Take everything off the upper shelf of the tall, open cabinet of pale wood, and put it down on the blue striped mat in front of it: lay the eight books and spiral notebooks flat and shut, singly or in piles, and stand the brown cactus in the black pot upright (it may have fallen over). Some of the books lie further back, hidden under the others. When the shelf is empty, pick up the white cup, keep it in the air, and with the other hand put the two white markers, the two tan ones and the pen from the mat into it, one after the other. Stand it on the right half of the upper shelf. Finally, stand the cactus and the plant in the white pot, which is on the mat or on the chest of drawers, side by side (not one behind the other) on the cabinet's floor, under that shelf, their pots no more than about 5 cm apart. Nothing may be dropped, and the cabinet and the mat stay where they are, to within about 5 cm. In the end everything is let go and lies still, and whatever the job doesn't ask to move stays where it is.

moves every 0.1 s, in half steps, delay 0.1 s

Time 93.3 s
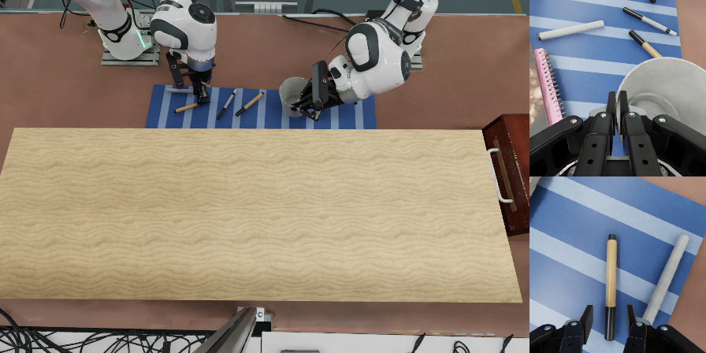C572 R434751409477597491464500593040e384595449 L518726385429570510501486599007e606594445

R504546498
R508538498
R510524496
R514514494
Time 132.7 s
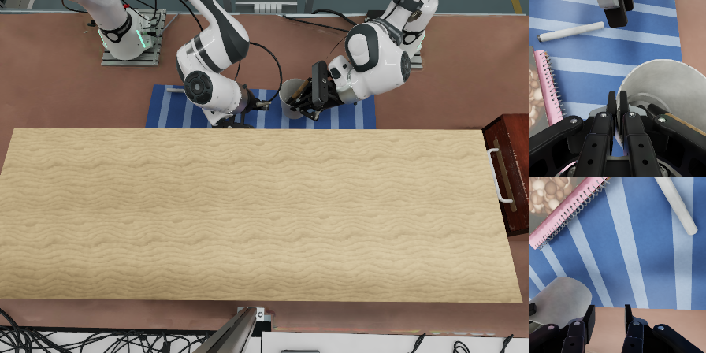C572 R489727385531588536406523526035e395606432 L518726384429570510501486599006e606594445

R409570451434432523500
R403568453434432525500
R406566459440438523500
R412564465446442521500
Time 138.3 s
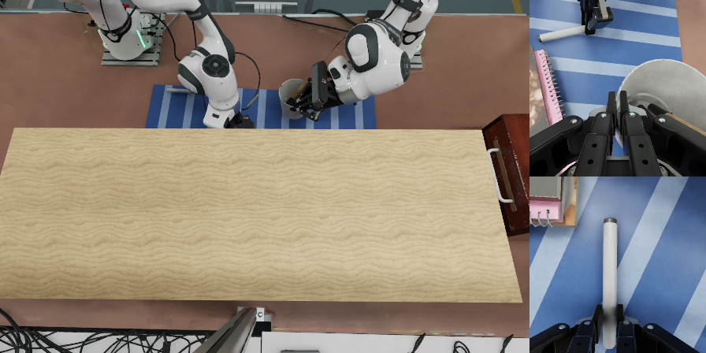C572 R468759373504599490407500464016e404611434 L517726384429569510501486599007e606594444

R498498500500500500486
R498498500500500500486
R498498500500500500486
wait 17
R500474502502502500490
R500450502
R506406508516514496490
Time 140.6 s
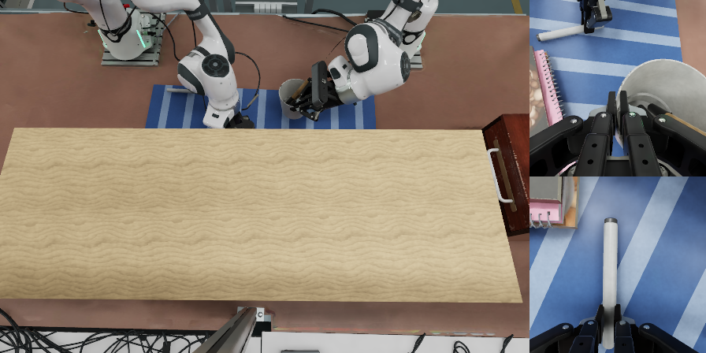C572 R468758372504599490407500464013e403610434 L517726384429569510501486599007e606594445

R510370514530526492490
R518340518544540485490
R526322518550544481490
R540322522556548477490
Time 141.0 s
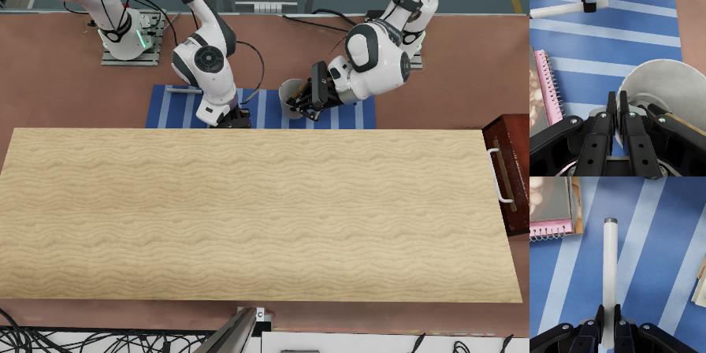C572 R469740374507600502402507479013e395604437 L517726384429569510501486599007e606594445

R552330527560550475490
R574346535564554473490
R590358541566558473490
R613378549568560473490
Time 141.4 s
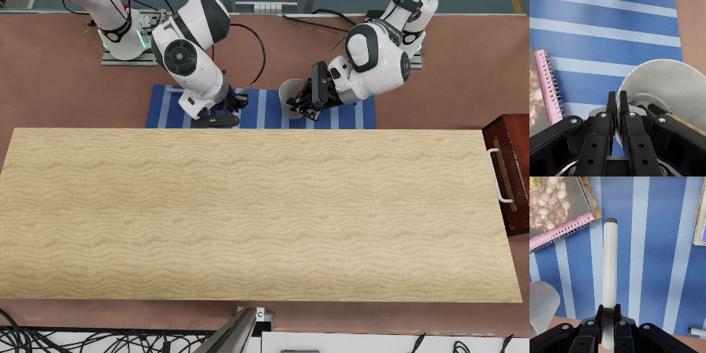C572 R474713378522594526403520511013e386598440 L517726384429569510501486599007e606594445

R625392555568560473490
R641414562570560471490
R653430566570562471490
R663452570568560471490
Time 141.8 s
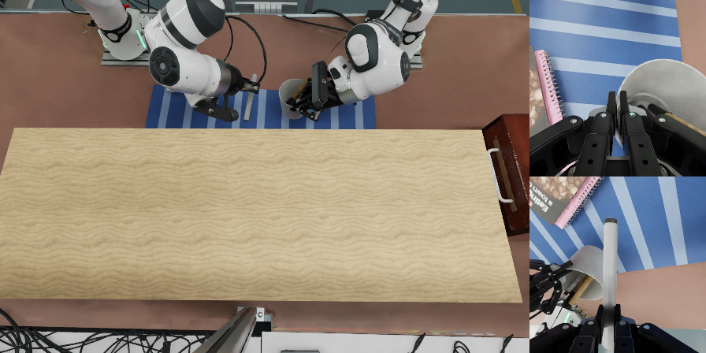C572 R489697387546578544415522549013e385598440 L517726384429569510501486599007e606594445

R669474570566558473490
R669498564562558475490
R665512560560556477490
R630540541546544483490
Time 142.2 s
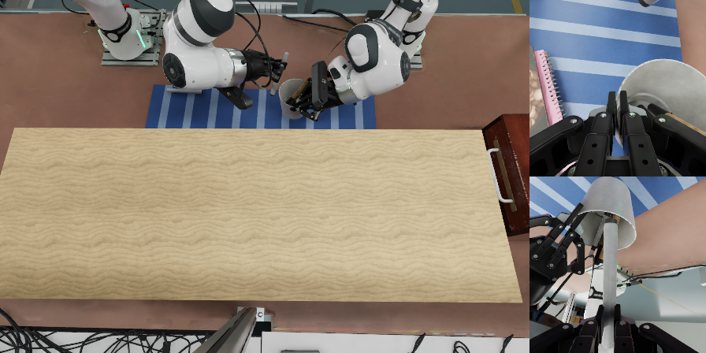C572 R512690399568554548437512577013e388599440 L517726384429569510501486599007e606594445

R596562521534534488490
R558578495522522492490
R532588478512514494490
R518592468506508494490
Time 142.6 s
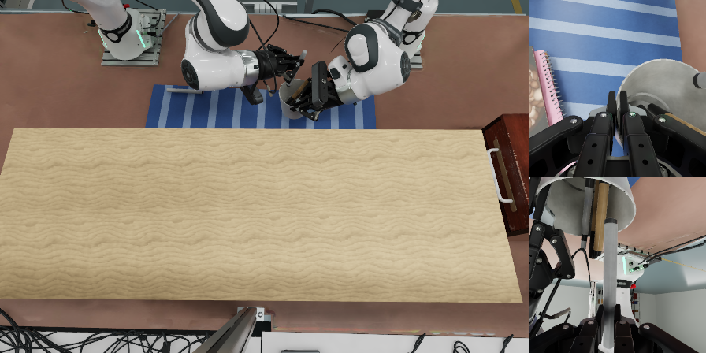C572 R522697406577544546449500586013e393602437 L517726384429569510501486599007e606594445

R512594464502506492490
R512586464502506492490
R514582466500506492490
R520556470500506492490
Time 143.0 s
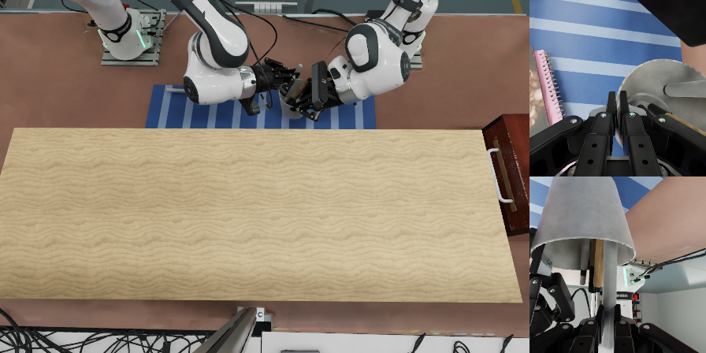C572 R520709404577544546450498587013e396606433 L517726384429569510501486599007e606594445

R526534474500506492490
R526520478500504492490
R526514478500504492490
R526514480500504492490
